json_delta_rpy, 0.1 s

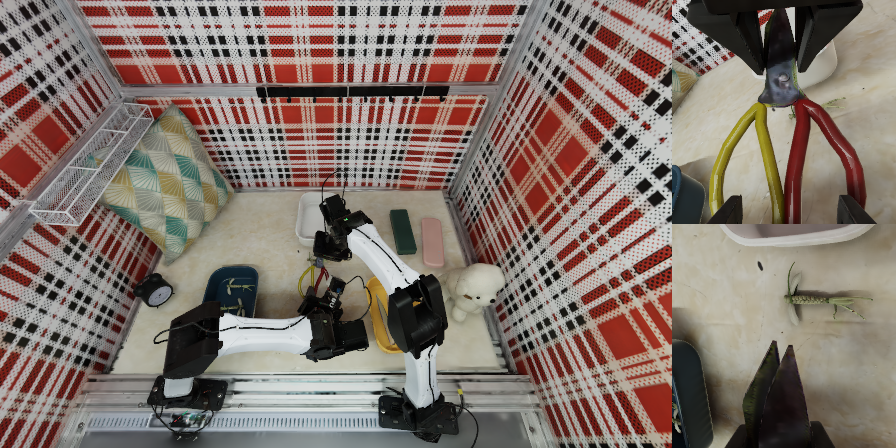R 378 -19 148, 17 41 -89, 6 -91 -41, 27. L 259 -23 134, 90 22 -38, 2 -89 -46, 47. Camera -72 -103 892, 61 5 -79, 8 -100 0

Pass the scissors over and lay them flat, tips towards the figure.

{"right": {"grip": 0.00}, "left": {"position": {"x": -0.2, "y": -0.3, "z": 0.1}}}
